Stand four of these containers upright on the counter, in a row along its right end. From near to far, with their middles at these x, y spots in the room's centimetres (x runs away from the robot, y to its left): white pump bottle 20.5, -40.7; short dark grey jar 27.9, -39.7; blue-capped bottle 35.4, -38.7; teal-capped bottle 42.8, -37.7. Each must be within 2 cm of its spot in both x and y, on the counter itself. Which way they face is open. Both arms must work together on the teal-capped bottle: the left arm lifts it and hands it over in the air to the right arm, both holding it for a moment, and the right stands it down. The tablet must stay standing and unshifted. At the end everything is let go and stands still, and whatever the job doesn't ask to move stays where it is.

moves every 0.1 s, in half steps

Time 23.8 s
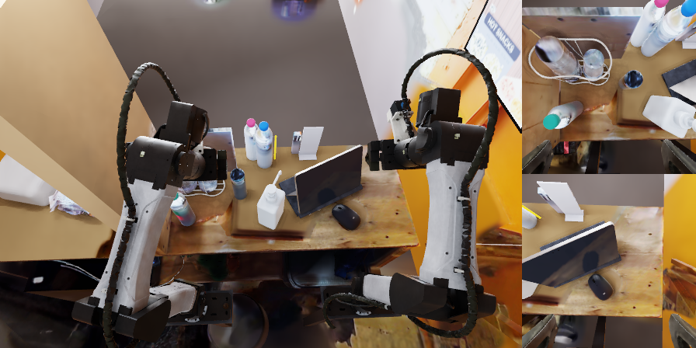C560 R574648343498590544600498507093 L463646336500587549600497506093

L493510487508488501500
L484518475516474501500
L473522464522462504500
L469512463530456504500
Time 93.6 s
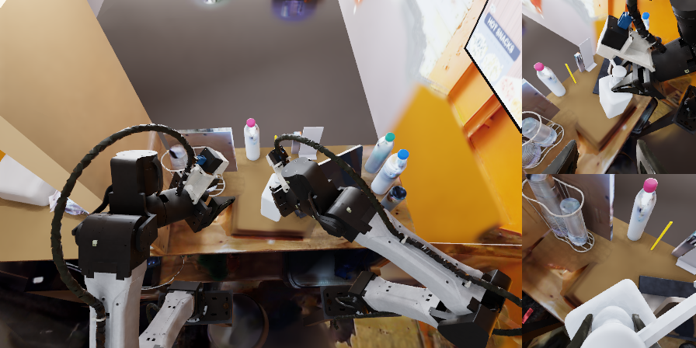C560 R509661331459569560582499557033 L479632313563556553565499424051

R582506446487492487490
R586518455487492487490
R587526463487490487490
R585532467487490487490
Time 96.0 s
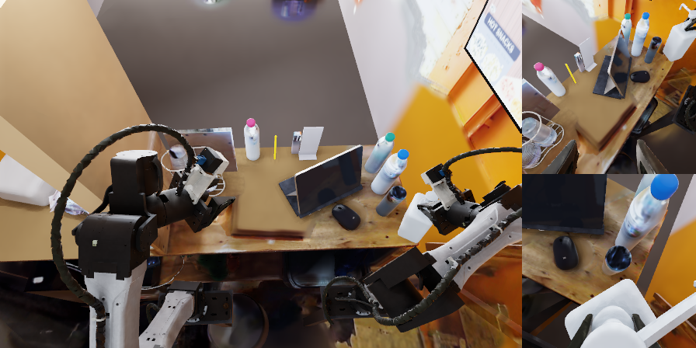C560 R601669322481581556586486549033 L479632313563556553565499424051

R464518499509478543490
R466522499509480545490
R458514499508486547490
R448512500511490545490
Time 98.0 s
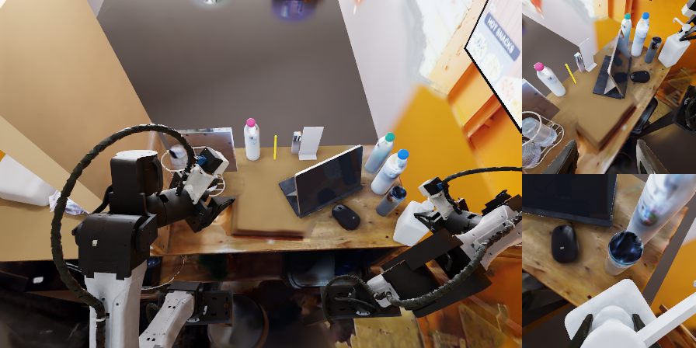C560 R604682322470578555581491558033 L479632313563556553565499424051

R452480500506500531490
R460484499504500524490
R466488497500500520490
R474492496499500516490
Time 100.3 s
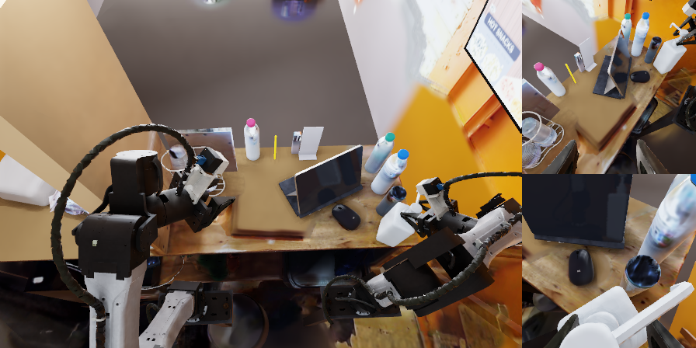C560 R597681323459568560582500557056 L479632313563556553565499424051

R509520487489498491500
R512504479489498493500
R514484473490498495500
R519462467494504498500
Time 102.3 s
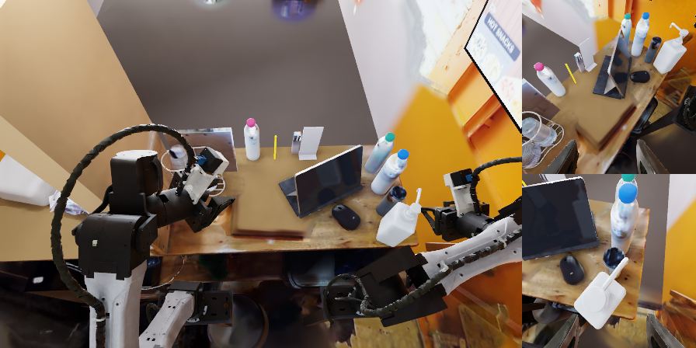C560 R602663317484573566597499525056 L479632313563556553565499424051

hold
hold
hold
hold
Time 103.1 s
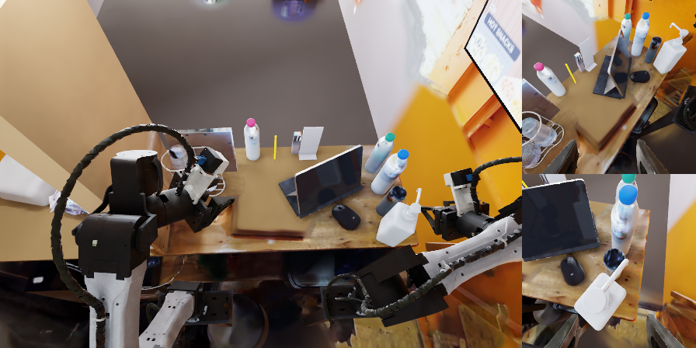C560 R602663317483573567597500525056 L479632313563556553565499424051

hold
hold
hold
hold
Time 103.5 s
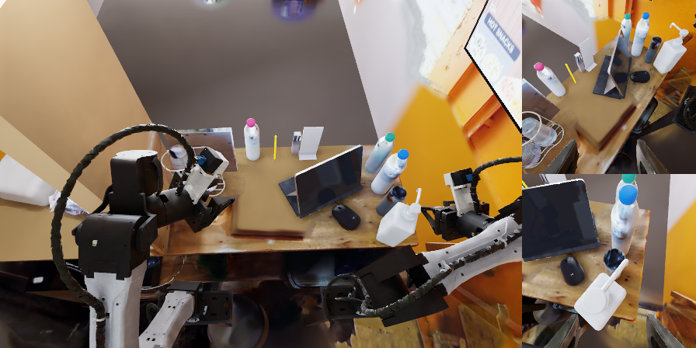C560 R602663317483573567597500525056 L479632313563556553565499424051

hold
hold
hold
hold
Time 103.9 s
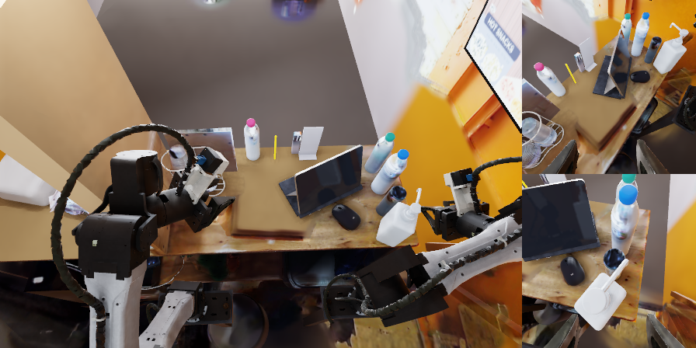C560 R602663317483573567597500525056 L479632313563556553565499424051

done
